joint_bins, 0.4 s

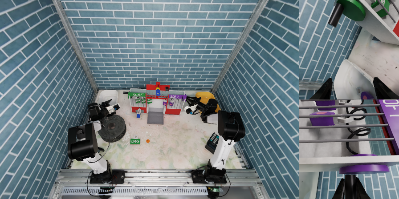R joints -8 117 56 60 -55 -90, 496 -236 168, 68 73 -1, 2 0 100, 17. L joints 16 96 43 32 37 68, 449 323 153, 88 -38 -28, -44 -43 -79, 68. Camera -126 60 893, 64 -1 -77, 0 -100 1

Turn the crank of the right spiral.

124 128 133 126 110 127 33 125 126 131 114 113 117 187
